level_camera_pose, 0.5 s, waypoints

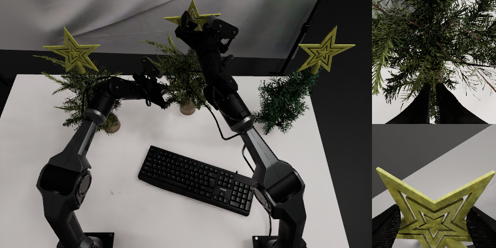R 32 479 553, -23 -1 97, 80 57 20, 69. L -71 715 496, 56 67 49, 65 0 -76, 5. Camera 978, 1 89 45, 100 -1 0
R508620388477499597580557520069 L482679374556567549565500424005

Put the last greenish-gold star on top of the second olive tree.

R508625390478504597580558516029 L482679374556567549565500424000
